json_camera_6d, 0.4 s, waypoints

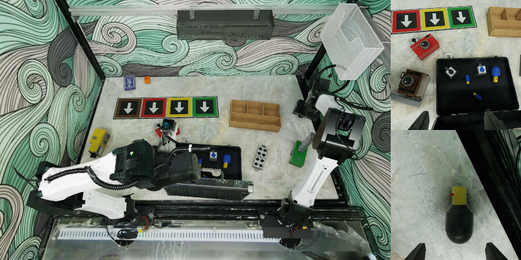R 524 -79 1024, 18 15 97, 90 37 -22, 57. L -62 69 642, 15 -20 97, 99 9 -14, 53. Camera 888, -2 -52 -85
{"right": {"position": [0.524, -0.079, 1.024], "rotation": [0.390, -0.918, 0.068, 0.904, 0.367, -0.219], "gripper": 0.057}, "left": {"position": [-0.062, 0.069, 0.642], "rotation": [0.060, -0.976, -0.210, 0.987, 0.089, -0.135], "gripper": 0.053}}

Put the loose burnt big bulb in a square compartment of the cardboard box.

{"right": {"position": [0.535, -0.084, 1.043], "rotation": [0.376, -0.927, -0.008, 0.901, 0.368, -0.230], "gripper": 0.056}, "left": {"position": [-0.135, 0.065, 0.688], "rotation": [0.122, -0.988, 0.094, 0.987, 0.112, -0.113], "gripper": 0.054}}
